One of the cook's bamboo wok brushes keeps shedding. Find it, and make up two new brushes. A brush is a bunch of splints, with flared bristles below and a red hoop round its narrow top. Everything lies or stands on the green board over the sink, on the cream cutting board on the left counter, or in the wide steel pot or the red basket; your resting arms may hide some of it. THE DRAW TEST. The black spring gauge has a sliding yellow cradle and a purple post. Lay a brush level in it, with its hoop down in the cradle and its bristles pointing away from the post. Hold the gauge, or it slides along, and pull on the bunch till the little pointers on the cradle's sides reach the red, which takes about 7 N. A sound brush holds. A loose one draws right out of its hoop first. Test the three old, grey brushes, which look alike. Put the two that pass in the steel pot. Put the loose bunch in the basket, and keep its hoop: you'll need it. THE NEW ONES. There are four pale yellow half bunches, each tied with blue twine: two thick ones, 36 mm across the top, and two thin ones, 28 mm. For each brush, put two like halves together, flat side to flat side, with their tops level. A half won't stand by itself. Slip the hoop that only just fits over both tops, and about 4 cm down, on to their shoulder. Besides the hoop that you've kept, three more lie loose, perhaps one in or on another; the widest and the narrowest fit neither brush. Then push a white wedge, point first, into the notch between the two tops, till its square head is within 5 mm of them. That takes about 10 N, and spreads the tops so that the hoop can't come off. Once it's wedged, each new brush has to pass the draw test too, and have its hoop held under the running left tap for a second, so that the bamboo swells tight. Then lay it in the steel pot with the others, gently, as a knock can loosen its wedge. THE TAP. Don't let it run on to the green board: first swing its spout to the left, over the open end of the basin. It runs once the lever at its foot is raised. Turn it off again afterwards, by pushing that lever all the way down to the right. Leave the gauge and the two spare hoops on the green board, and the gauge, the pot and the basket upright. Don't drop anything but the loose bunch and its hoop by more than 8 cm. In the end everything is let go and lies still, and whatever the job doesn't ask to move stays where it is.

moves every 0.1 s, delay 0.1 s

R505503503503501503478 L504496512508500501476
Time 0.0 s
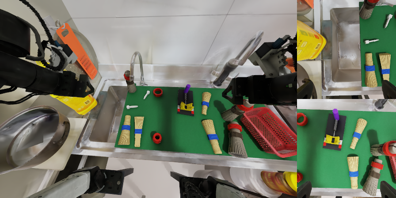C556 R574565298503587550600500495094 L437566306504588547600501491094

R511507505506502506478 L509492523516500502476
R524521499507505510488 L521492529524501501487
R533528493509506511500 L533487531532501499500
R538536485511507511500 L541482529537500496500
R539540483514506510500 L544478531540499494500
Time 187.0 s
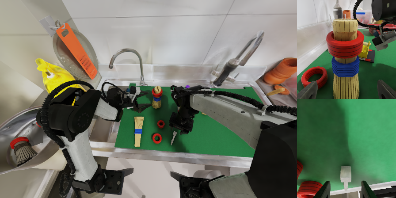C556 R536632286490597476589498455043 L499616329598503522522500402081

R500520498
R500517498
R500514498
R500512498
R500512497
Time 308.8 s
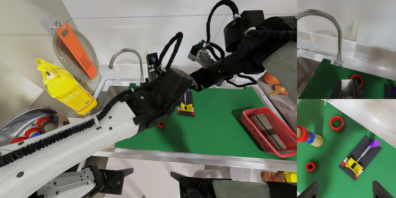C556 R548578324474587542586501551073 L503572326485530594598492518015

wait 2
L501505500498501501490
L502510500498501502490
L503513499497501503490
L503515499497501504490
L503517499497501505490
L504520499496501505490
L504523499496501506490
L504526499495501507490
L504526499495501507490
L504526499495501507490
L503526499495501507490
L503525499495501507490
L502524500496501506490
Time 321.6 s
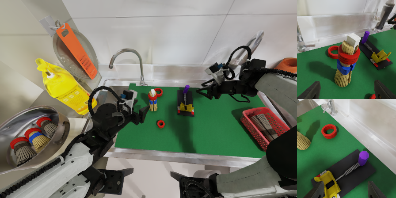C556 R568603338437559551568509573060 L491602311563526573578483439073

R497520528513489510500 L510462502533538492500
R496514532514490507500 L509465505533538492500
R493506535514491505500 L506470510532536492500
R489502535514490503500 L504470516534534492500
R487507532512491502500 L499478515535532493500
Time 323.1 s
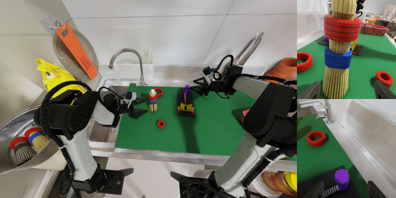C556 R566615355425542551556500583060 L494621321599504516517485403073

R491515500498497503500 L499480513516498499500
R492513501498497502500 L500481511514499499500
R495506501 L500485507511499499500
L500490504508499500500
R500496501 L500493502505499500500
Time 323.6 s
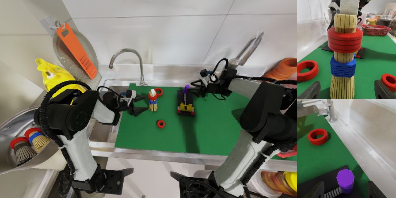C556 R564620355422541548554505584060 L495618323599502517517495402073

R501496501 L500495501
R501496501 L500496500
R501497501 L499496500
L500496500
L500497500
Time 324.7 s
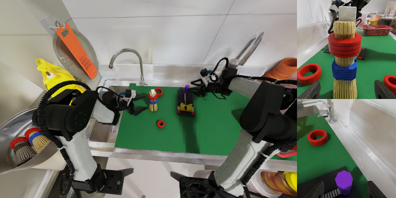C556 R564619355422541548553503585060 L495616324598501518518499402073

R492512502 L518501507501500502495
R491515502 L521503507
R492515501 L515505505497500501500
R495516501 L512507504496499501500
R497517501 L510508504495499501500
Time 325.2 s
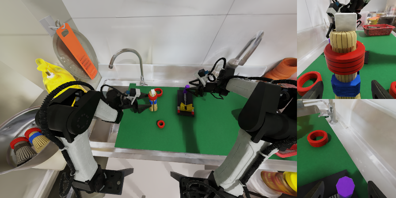C556 R561619356422540548552500585060 L500614325599501517517504402065

R497519500 L512508504495500501500
R496519500497501500500 L511508504495500501500
R496520499497501500500 L511510504495500501500
R496519500497501500500 L510511503494500501500
R496518500497501500500 L510512503494500501500
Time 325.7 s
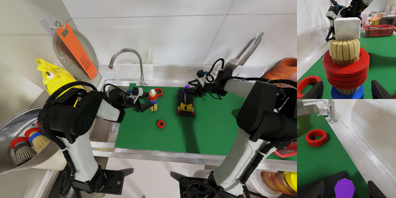C556 R560621357422540548552499586060 L503613326598501518518505402065

R497517499497501500500 L508513502494500501500
R498515498496502500500 L505514502494500502500
R499513498497502500500 L503515502493500502500
R499513498497502500500 L503514502493500502500
R499513498497502500500 L503513501494500501500
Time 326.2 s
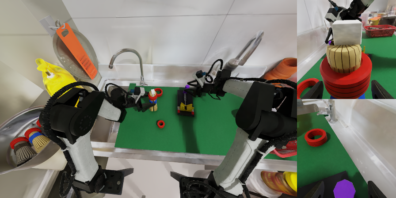C556 R560623357421540547551500586060 L505613327598501518518505402065

R499511499497501500500 L503513501494500501500
R500507500 L502512500495500501500
R501505500 L501512500495500501500
R501502500 L500510500496500501500
L500505500
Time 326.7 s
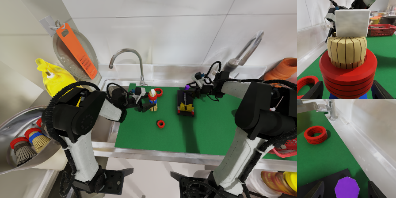C556 R559625357422541547552502585060 L506616327598502518518502402065

hold
hold
hold
R500500500500500500460 L500499500501500500460
R500500500500500500460 L500499500501500500460
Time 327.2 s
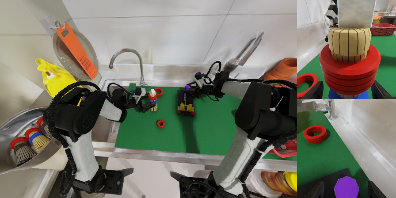C556 R559626357422541547552502585050 L506617327598503518518500402056

R500500500500500500460 L500499500501500500460
R500500500500500500475 L500499499501501500463
R500500500500500500475 L500499499501501500463
R500500500500500500475 L500499499501501500463
hold
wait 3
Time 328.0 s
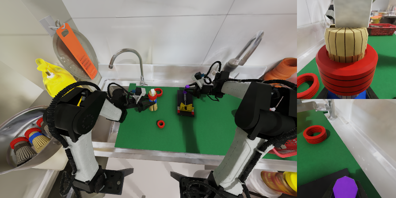C556 R559626357422541547552502585026 L506617327598503518518500402038

L500489501500500500490
L500479502
L504468504495498500490
L508456505491496501490
L520458503480494503490
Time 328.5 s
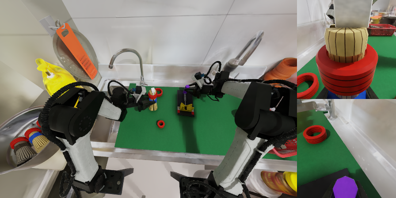C556 R559626357422541547552502585026 L506614328598505518518496402038

L530468500468493505490
L536487494457492508490
L535501491450490511490
L534508489448488515490
L534507488449487517490
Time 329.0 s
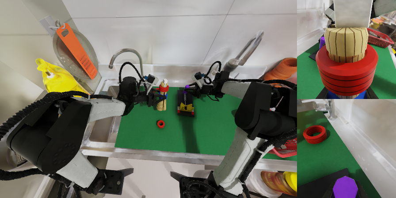C556 R559626357422541547552502585026 L520606326596521518524462411038

L536505487451487519490
L537505485453487521490
L540510483453487523490
L541521480451487526490
L538531475452488527490
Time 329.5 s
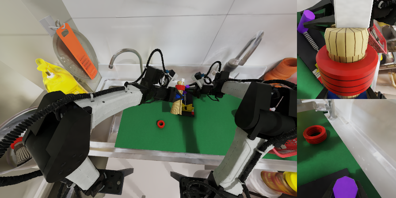C556 R559626357422541547552502585026 L541604322587548508544430443038

L532533472455488528490
L521531473463489524490
L514528475470490520490
L502531482479492514490
L497533491487494509490
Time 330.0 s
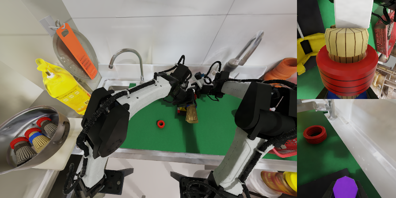C556 R559626357422541547552502585026 L556613314571569489567428479038

L495524497493496505490
L496515499496497502490
L497510499496498501490
L497509499497498501490
L498508500497498501490
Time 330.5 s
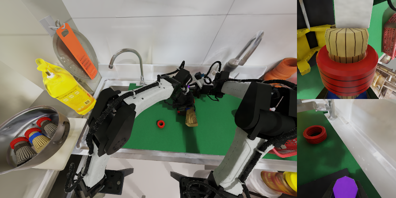C556 R559626357422541547552502585026 L555618312568572486571431486038

L498508500497498501490
L499507500
L499506499
L500504500
hold
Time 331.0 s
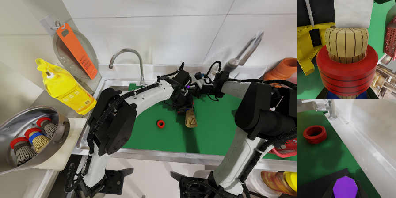C556 R559626357422541547552502585026 L554621311567573485572432489038

L502498502
L503497501
L502497501
L502498501
L501498501
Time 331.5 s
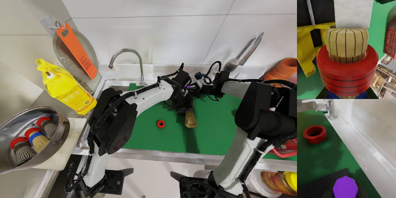C556 R559626357422541547552502585026 L554621311567573485572432489038

L501498500
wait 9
L501501501
L502504502
L502505503499501500490
L502507503
L502507502
L502502501
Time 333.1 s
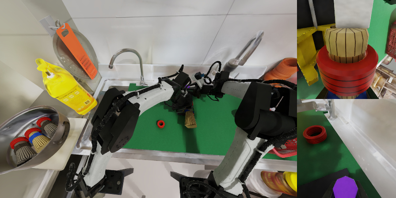C556 R559626357422541547552502585026 L555624312566573484573432490038

L502501502
L502504502
L501505501
L501508500
L500511499
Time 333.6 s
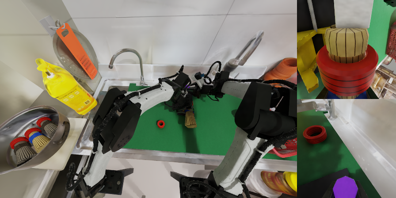C556 R559626357422541547552502585026 L556624312567573485572431489038

L499512498
L498515497
L497516496
L497514497
L497514497
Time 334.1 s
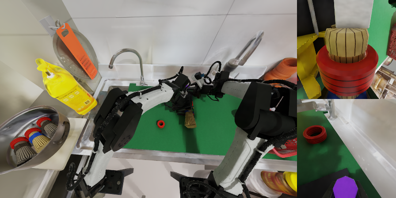C556 R559626357422541547552502585026 L556626313567572485572431489038

L498514497
L498514497
L498512497
L498510498
L498509498
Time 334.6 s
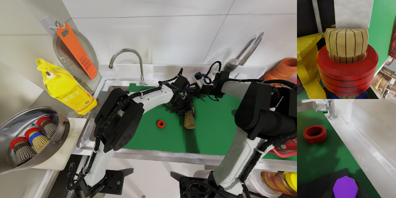C556 R559626357422541547552502585026 L556629312567572485572431489038

L498508498
L498508498
L497507498
L498505499
L499502499
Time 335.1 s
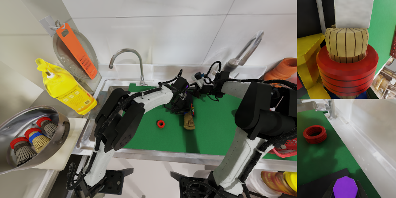C556 R559626357422541547552502585026 L556630312567572484572431489038

L499502499
L498502499
L498502499
L500500500
hold
hold
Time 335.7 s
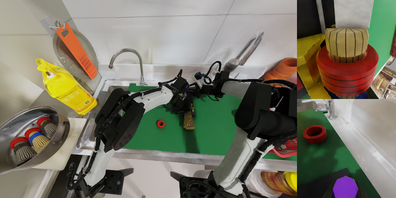C556 R559626357422541547552502585026 L556630312567572484571431489038

hold
L498499492
L497499483499500500490
L494501473496501501490
L493501463493503503490
L493500455490504505490
L492501447487505506490
L492501450486505507490
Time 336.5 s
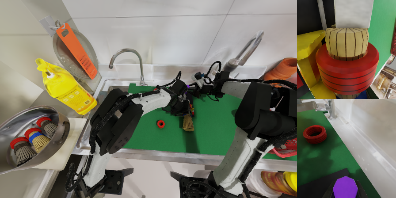C556 R559626357422541547552502585026 L555631309569571486569429486038

L492502447485505507490
L492503444483506508490
L491504441483506508490
L491504440482507508490
L491505439481508509490
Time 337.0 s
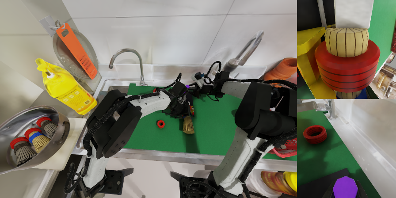C556 R559626357422541547552502585026 L554631306570570485569429486038

L490505438481508509490
L490505436480508509490
L490506433479509509490
L489506432479509510490
L489506432479509510490
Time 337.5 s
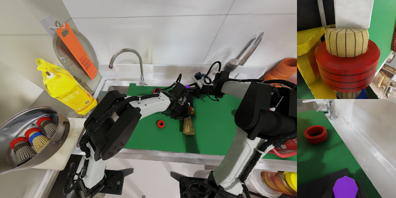C556 R559626357422541547552502585026 L554631305570570485569429487038

L489506433479509510490
L489506434479509510490
L489506435479510509490
L489506435479510509490
L489506435479510509490
L489506435479510509490
L489506435479510509490
L489506435479510510490
L491504450482508508490
L494502465486506507490
L495501474488505506490
L497499484490503505490
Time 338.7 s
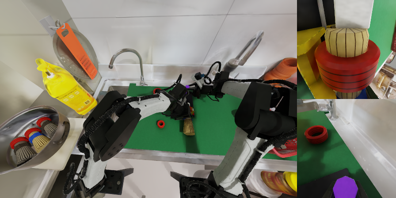C556 R559626357421541547552502586026 L554631304570570486569429487038

R502500502 L498499491491503504490
R502500502 L499497495493503504490
R501500502 L499497497494502503490
R501500502 L499496495495502502490
R501500502 L499496496495502502490
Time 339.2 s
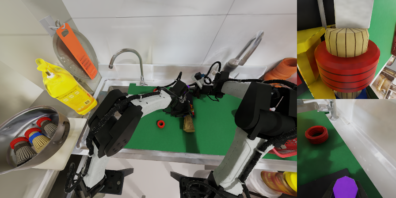C556 R559625356421540546552502586026 L555631309569571487570430487038

R502500502 L500496498495502502490
R501500502 L500496500495501502490
L499496500496501502490
L499496501496501501490
L500496503497501501490
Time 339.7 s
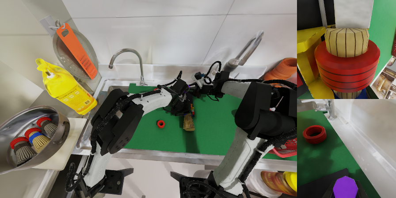C556 R560626357422541547553502585026 L555631310568572487571431487038

L501496503
L502496502
L502496501
L502496501
L502497501
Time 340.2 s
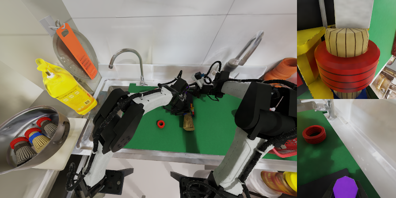C556 R560626357422541548553501585026 L555631311567572485572431488038

L502496501
L502497501
L502497501
L502497500
L501497500
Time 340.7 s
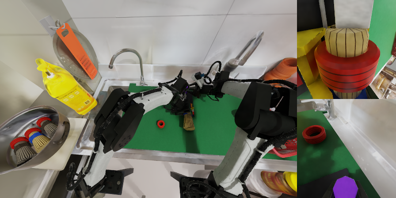C556 R560626357422541548553501585026 L555631311567573484572432489038

L501498500
L501498500
L501498500
L501498500
L501497500
L501498500
L501498500
L501498500
L501498500
L501498500
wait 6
R500500499500500500535
R500500499500500500535
R500500499500500500529
R501498501
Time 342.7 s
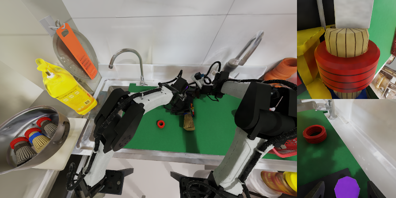C556 R559626357422541547553502585059 L555630311567572483572431489038

R502498501
R502498501
R502498501
R506490497 L499493501
R511482494499501500500 L498487500499500501490
R515470496500503498500 L498478500
R517457500503504496500 L497470498
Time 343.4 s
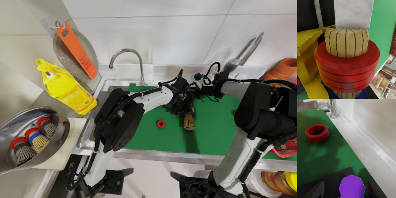C556 R559627355421542545552506585060 L556629311568572484571430488038

R513447513506510492500 L488467496499497504490
R507444523507515489500 L480465494498495505490
R499448526504519491500 L461461497501488507490
R492457526502522493500 L445456502504481507490
R489462526501525497500 L422465500504473511490
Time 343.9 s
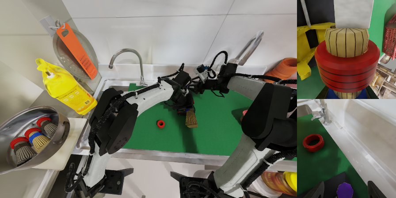C556 R561615357429546553560502580060 L556621311568572485571430488038

R491461527502530500500 L409477500504468513490
R491454528503535504500 L404490499504466515490
R488446529505539507500 L403495499505465515490
R481448526505542511500 L405493506507466515490
R476453523504544514500 L406490511509466515490
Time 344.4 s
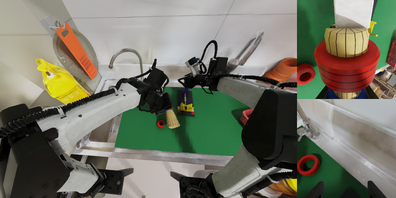C556 R551608362446552566580508560060 L524610307560580508579440510038

R469472514500546516500 L412490529513466513490
R465487508497547517500 L414495540515465513490
R461496503497547519500 L417503551515464514490
R460498503499547520500 L420505559516465514490
R460497505503545521500 L421505560517466513490
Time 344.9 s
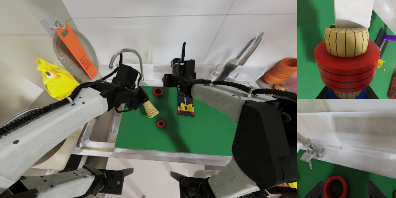C556 R528609361469557576595524520060 L494605318542582539577445532038

R459503507505544523500 L421506561517466513490
R458510507506542524500 L420513556514467513490
R455510508508540525500 L419516552512468513490
R460501511511535524500 L428517546508474511490
R465495514513530523500 L437517542505480509490
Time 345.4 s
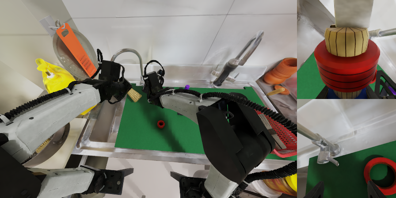C556 R504619354489561579589542480060 L468607340514576563569446549038

R483493524512523518500 L453514535502486507490
R496494531510516512500 L465505533502491506490
R504490529510512508500 L477495523504494506490
R506486523509509506500 L484493514504496506490
R509483520509509504500 L487495506503496505490
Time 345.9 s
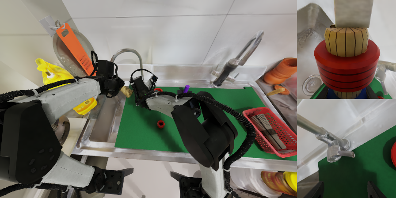C556 R491625355494558581576555466060 L453615352501577564563450559038

R509482519509508504500 L488496504502496505490
R509483519509508503500 L488496504502496505490
R509484519509508503500 L488496504502496505490
R508486517508507503500 L488496504502496504490
R506491511506505502500 L490497504502496503490
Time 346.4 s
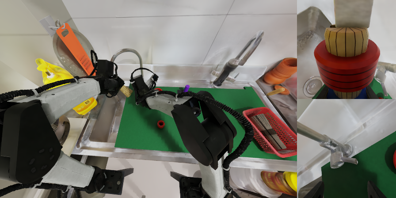C556 R492623358496554584573559466060 L452614352500576565564450559038

R503496505503503501500 L494498503501497502490
L497499501
hold
R498501499
R498501499
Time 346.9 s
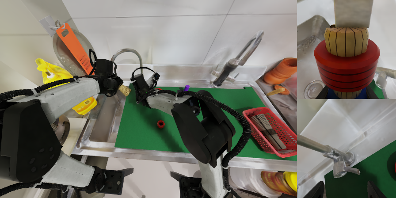C556 R494621361499551586571561465060 L450613353495575566563451560038

R498501499 L502501499
R498501498 L502501499
R498501498 L502501499
R499501498 L501501499
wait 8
R500504505499499500512
R500508511500500500512
R498510516500499500507
R499513518
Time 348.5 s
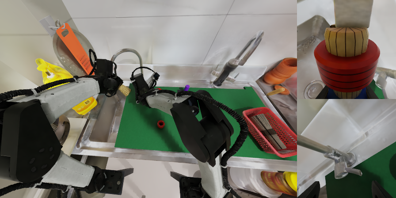C556 R493622362499550586571561465071 L450613353495575566563451560038

R500511517
R500506515
R495496512
R490488510
R489486508
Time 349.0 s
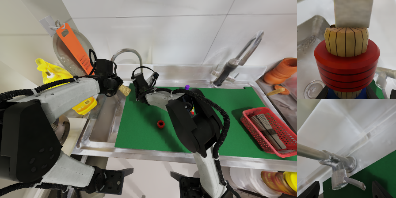C556 R493624367499550586570562465072 L450613353495575566563451560038

R489490504
R490492504
R488489504
R488489504
R489490503503499502500
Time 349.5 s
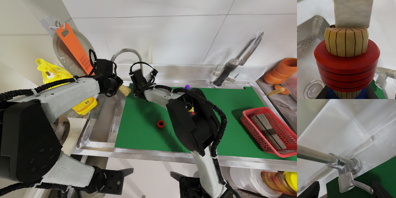C556 R492622369500553585571560463072 L450613353495575566563451560038

R489490503504499502500
R489491503504499502500
R489491503504499502500
R489491503504499502500
R490491503504498502500
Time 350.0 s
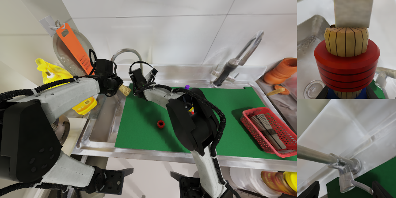C556 R492621369501553585571559462072 L450613353496575566563451560038

R490492502503498502500
R491493502503498503500
R492494502502498502500
R494497501501498502500
R497500500
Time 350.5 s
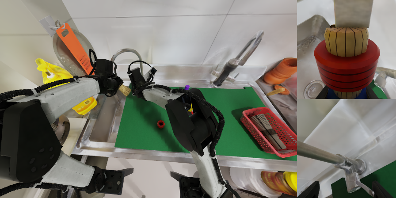C556 R490619370500550586571561464072 L450613353496575566563451560038

R501503499
R503505499
R504506499
R504506499
R504505499
R504505499
R504505499
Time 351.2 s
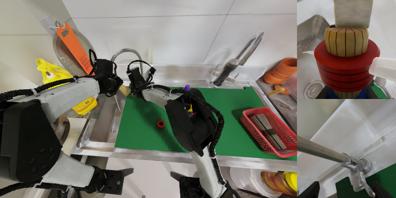C556 R488618370498549587570563466072 L450613353496575566563451560038

R504505499
R505505499
R505505499
R504505498
R503504498
R503504498
